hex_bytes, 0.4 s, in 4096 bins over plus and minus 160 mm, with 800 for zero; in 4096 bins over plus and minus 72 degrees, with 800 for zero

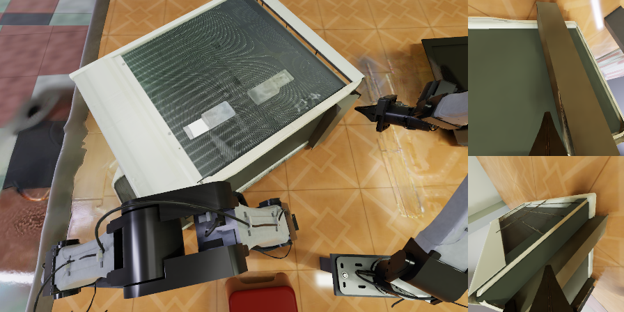R 395 649 408, -64 54 55, 5 74 -67, 0. L -65 626 103, -59 67 46, -72 -17 -67, 0. Camera 887, -1 93 36, 100 1 0

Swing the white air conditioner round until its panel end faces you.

7927FB8737F07E27FBFFF7D288485D7D97E5818FFF
